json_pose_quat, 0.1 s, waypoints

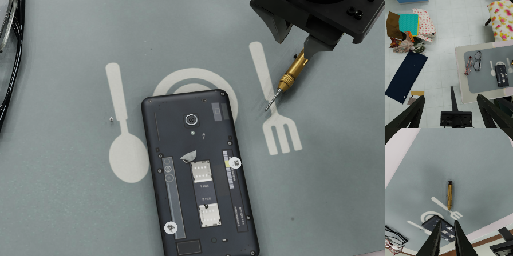R 381 -143 69, -3 0 -100, -57 -82 2, 24. L 278 311 308, 47 1 -88, 3 -100 1, 92. Camera 6 1 682, 43 -8 -90, -4 -100 7
{"right": {"position": [0.381, -0.143, 0.069], "rotation": [0.006, 0.954, -0.300, -0.013], "gripper": 0.024}, "left": {"position": [0.278, 0.311, 0.308], "rotation": [0.000, 0.970, 0.016, 0.243], "gripper": 0.092}}

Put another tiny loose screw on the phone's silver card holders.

{"right": {"position": [0.388, -0.148, 0.067], "rotation": [0.003, 0.948, -0.319, -0.007]}, "left": {"position": [0.278, 0.311, 0.309]}}
